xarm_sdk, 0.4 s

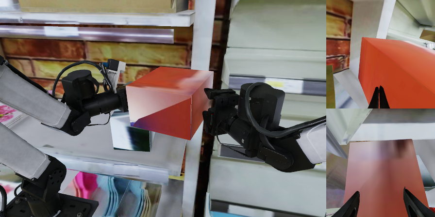R 257 -45 173, 85 52 -3, -3 -1 -100, 63. L 297 152 170, 70 -71 6, -70 -67 23, 0. Camera -269 -45 413, 87 21 -45, 23 -97 0
right.set_servo_cartesian([257.4, -44.6, 173.2, -91.9, 0.4, -58.4])
right.set_gripper_position(582)
left.set_servo_cartesian([296.9, 152.0, 169.6, 74.6, -76.2, 59.6])
left.set_gripper_position(0)

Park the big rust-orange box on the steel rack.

right.set_servo_cartesian([243.5, -56.3, 143.1, -90.6, -0.1, -40.9])
right.set_gripper_position(570)
left.set_servo_cartesian([278.5, 95.7, 137.0, 78.1, -76.0, 56.0])
